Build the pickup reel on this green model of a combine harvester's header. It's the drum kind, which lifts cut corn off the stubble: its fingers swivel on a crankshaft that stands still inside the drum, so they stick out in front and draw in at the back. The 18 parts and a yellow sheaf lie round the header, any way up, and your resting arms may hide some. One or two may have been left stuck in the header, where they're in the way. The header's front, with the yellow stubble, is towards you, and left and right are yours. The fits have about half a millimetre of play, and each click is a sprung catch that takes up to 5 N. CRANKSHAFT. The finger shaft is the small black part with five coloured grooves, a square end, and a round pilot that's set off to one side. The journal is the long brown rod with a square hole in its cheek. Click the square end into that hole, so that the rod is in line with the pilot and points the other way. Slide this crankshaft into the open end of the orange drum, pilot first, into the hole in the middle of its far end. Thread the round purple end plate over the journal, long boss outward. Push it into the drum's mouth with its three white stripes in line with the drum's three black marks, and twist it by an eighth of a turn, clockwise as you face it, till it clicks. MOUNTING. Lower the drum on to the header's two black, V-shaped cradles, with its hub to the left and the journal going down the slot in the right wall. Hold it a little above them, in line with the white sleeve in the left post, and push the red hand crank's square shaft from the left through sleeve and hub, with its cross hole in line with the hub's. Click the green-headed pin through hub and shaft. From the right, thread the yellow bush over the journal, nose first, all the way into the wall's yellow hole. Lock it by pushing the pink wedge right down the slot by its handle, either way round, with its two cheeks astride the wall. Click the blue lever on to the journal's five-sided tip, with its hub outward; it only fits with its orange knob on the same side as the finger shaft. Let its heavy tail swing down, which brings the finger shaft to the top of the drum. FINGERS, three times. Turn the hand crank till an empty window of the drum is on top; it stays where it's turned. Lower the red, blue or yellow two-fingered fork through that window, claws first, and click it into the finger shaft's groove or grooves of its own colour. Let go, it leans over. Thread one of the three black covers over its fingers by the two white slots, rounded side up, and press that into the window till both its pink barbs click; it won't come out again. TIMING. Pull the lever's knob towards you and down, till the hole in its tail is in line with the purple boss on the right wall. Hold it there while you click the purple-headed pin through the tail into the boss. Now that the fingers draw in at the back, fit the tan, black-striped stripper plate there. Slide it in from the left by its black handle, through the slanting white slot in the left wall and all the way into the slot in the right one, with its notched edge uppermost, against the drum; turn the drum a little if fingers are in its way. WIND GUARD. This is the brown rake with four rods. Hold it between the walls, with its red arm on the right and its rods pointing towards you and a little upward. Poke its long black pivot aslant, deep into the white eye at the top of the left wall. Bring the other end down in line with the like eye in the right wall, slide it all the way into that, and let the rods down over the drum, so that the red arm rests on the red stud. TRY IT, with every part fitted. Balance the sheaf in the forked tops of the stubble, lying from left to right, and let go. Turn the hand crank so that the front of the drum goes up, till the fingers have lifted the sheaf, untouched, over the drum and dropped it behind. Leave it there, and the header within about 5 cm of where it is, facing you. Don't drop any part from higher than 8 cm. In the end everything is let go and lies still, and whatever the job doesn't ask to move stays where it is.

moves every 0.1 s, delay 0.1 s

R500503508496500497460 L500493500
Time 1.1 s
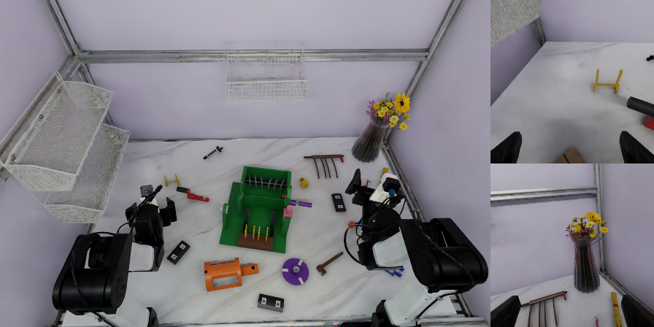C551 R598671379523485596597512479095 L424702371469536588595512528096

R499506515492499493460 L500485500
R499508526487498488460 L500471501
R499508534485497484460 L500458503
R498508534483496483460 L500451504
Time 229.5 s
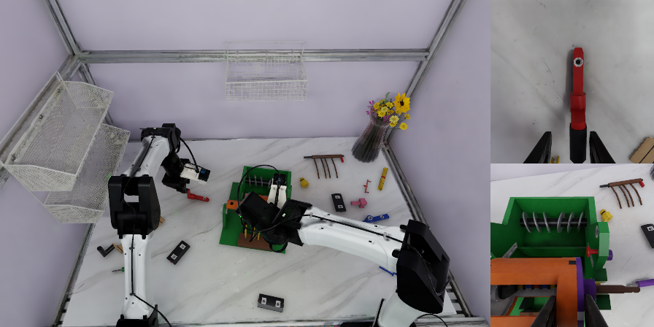C551 R523684357509569572599501486024 L448709389518598502479506402037

R498498501 L506533491492499499500
R498499500 L505534491492499499500
L505535490492499499500
L505534491493499499500
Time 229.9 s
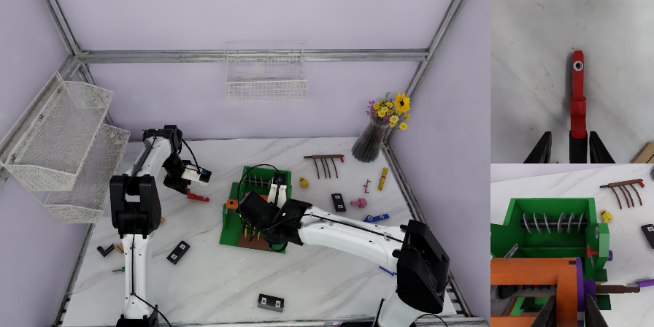C551 R522684357509569572599502486024 L449711389518598501479505402037

L505533491493499499500
L505532492493499499500
L505528493494499499500
L504527492493499499500
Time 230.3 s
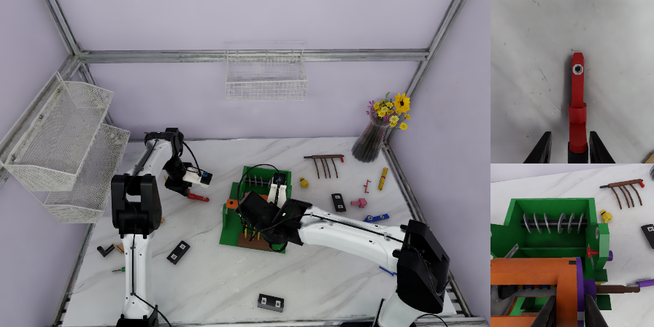C551 R522684357509569572599502486024 L449714389518598501479505402037

L504527491493499499500
L503525491493499499500
L503525490493500499500
L503525490492500499500
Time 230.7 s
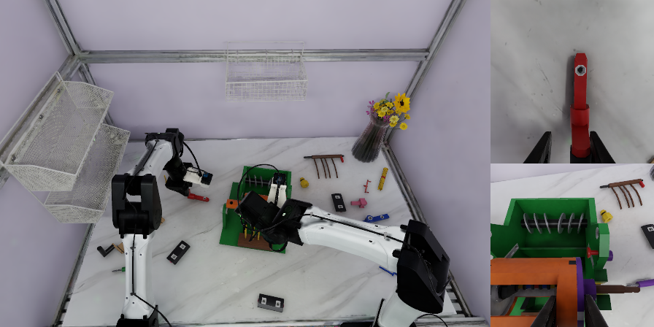C551 R522684357509569572599502486024 L449715389518598501479505402037

L503522491493500499500
L502514494495500499500
L501504496
L501497499
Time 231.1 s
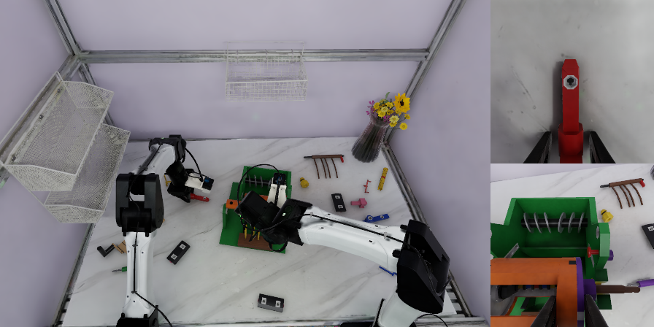C551 R522684357509569572599502486024 L450721387519598495479499402037

L501498499
L501498499500500499462
L500498499500500500462
L499498499500500500481
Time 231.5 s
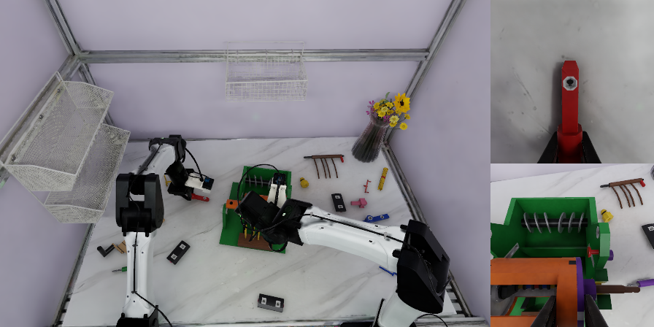C551 R522684357509569572599502486024 L450721387520598495480499402020

L499498500500500501481
L499498500500500501481
L499498500
L499498500
L499498500
L499498500
L499498501
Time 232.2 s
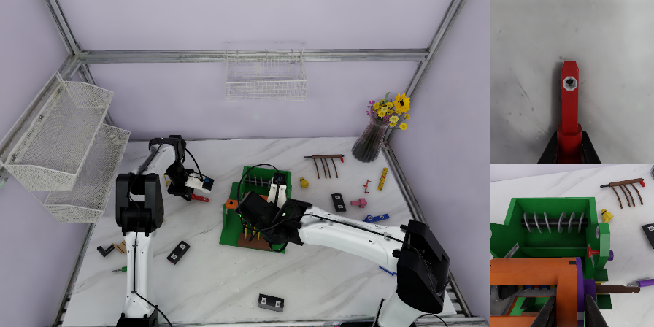C551 R522684357509569572599502486024 L450721386520598494480498402020

L499498501
L499498501
L499498501
L499498501
L499498501
L499498501
L499498501
L499498501
L499498501
L499498501
L499498501
L499498501
L499498501
L499498501
L499498501
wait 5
L500492501
L500486501
L501475500501500499490
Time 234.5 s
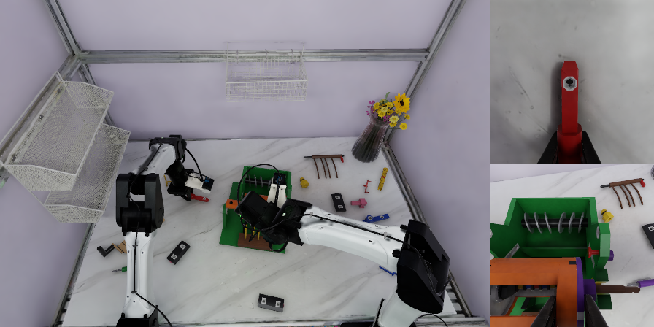C551 R522684357509569572599502486024 L450720386518598495480498402020

L502469498502499498490
L501474491503499497490
L499482486505499495490
L495496479506498494490
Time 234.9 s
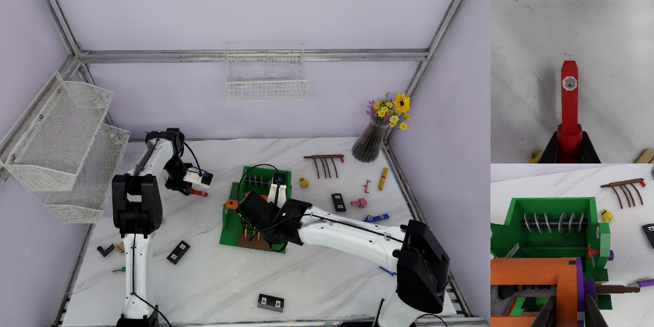C551 R522684357509569572599502486024 L450712386518598498480502402020

L493507480507499493490
L490512483509498493490
L491513486511499493490
L500507484513500492490
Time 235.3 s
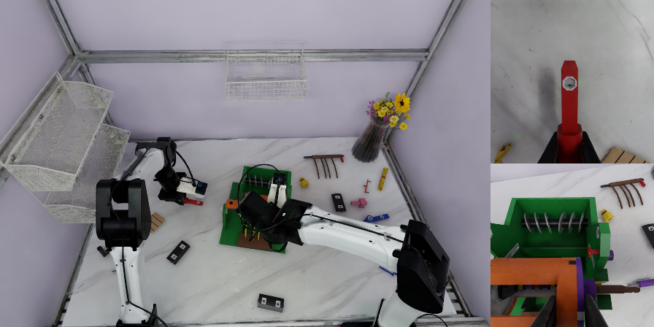C551 R522684357509569572599502486024 L446712375520598501483504402020

L509501484516501492490
L524489490517501491490
L536479497517501490490
L540476505514501490490
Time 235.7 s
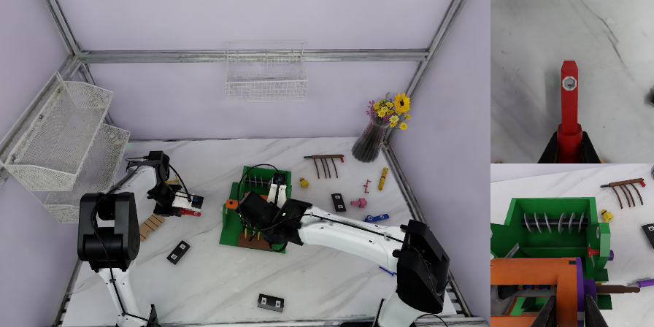C551 R522684357509569572599502486024 L448710366524596513484517403020

L540480505511500490490
L530489503506499492490
L522497500503498493490
L517500500501499494490
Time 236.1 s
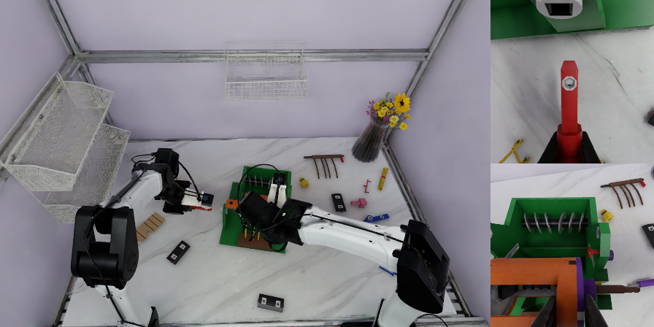C551 R522684357509569572599502486024 L456704366527594522483527405020

L515501500501499494490
L516501500501500494490
L517502500501500495490
L517502500501500495490
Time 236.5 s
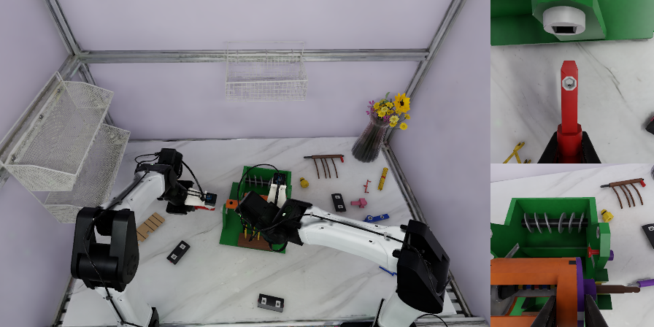C551 R522684357509569572599502486024 L459703366528593522485527405020

L513503501501500495490
L509503501501500495490
L507503502501500496490
L507503502501500496490
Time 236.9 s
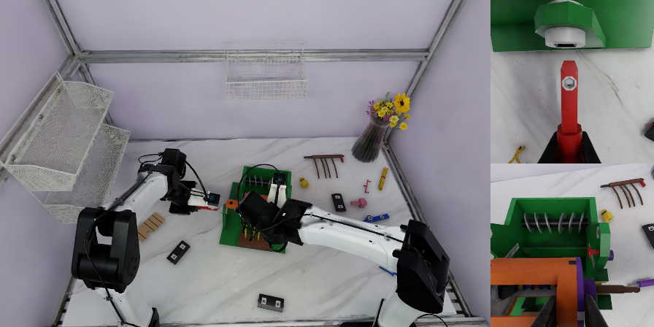C551 R522684357509569572599502486024 L461703366529593522485527405020

L507503502501500496490
L507503502501500496490
L507503501501501496490
L506502501501501497490
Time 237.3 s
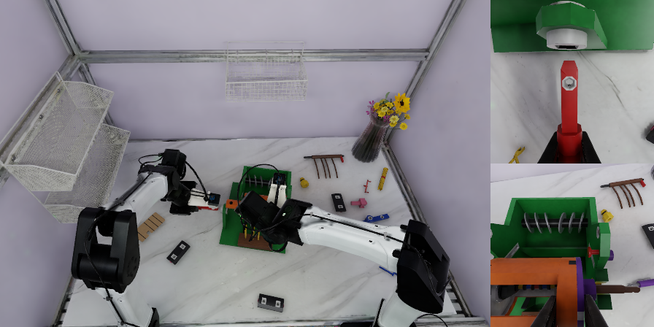C551 R522684357509569572599502486024 L462703366530592523486528405020

L504501501
L502500501
hold
hold
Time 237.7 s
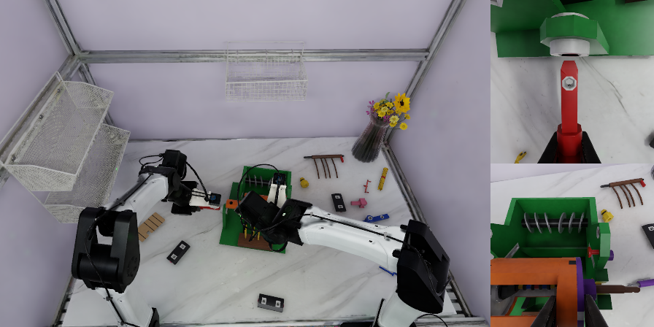C551 R522684357509569572599502486024 L463703366532592524486529405020

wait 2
R501502501
R502505501500500499490
R503506501
R504508500
R505510500498501498490
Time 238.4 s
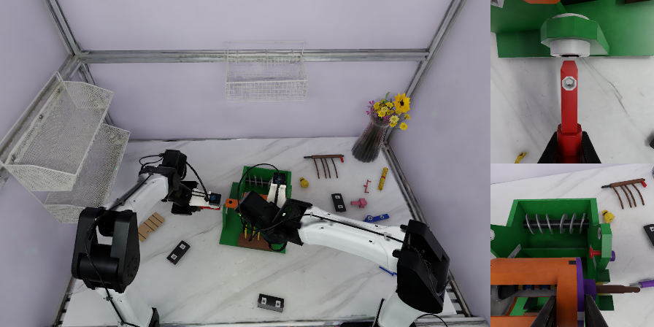C551 R521684357508569572599504486024 L463703366532592524486529405020

R506511499498500497490
R506511498
R505512498499500498490
R504512498
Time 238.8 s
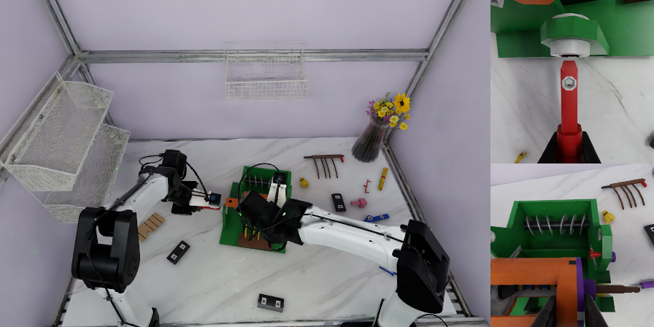C551 R522684357508568573599504486024 L463703366532592524486529405020

R504512498
R504510498
R504509498
R504510497
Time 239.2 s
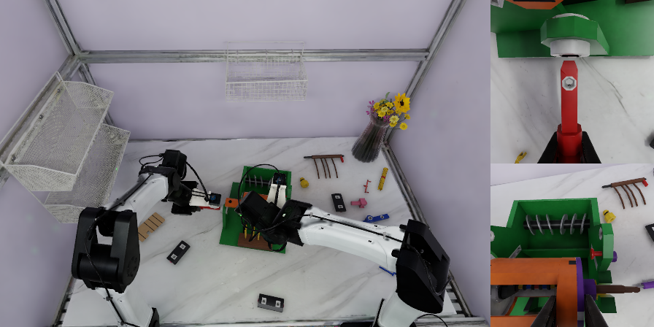C551 R521684357507568573599504486024 L463703366532592524486529405020

R504510497498500497490
R504508498
R503505499
R502504499
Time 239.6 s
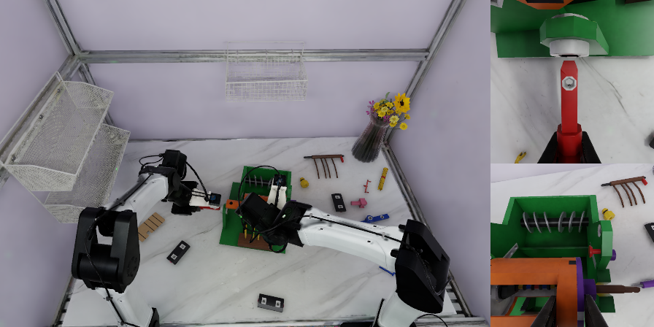C551 R522686357508569572599503486024 L463703366532592524486529405020

R502504499
R501503499
R501502499
hold
